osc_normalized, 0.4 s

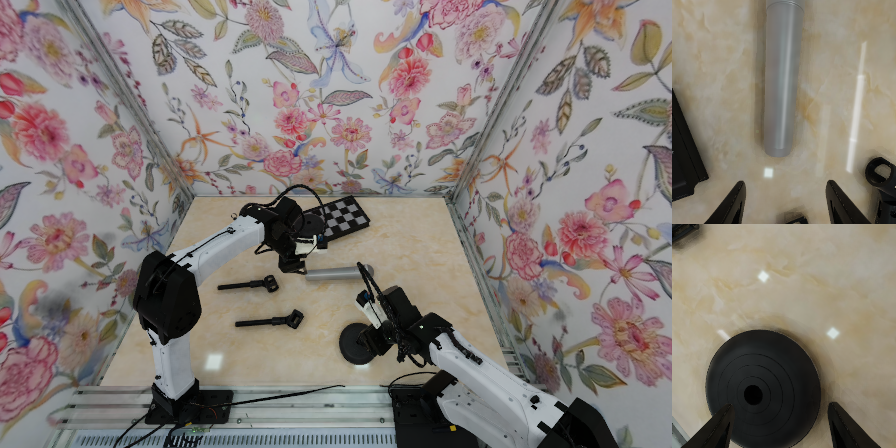R 164 -154 51, 23 42 -88, 64 -74 -19, 62. L 354 39 108, 2 -38 -92, -100 -8 1, 58. Camera -56 -59 796, 64 0 -77, 0 -100 0

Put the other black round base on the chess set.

[0.017, 0.011, -0.044, 0.000, 0.000, 0.000, -0.30, -0.022, 0.280, 0.008, 0.127, 0.012, 0.030, -0.24]
